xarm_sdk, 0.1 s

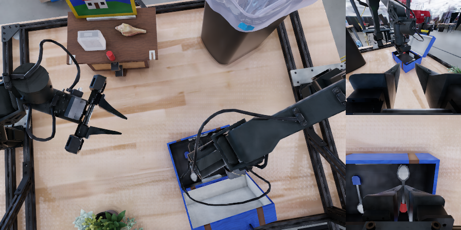R -117 -137 57, -1 0 -100, 14 -99 -1, 4. L -33 110 182, -43 -86 -29, -89 45 -2, 33. Camera -121 -3 697, 17 -3 -98, -15 -99 0
right.set_servo_cartesian([-116.7, -137.0, 57.5, -179.7, 0.4, 7.8])
right.set_gripper_position(40)
left.set_servo_cartesian([-33.3, 110.3, 182.1, -176.5, -72.9, -120.3])
left.set_gripper_position(349)

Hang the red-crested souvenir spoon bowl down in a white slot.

right.set_servo_cartesian([-116.0, -137.8, 85.5, -179.5, 0.4, 7.8])
right.set_gripper_position(0)
left.set_servo_cartesian([-33.2, 110.2, 182.2, -176.4, -73.0, -120.3])
left.set_gripper_position(347)
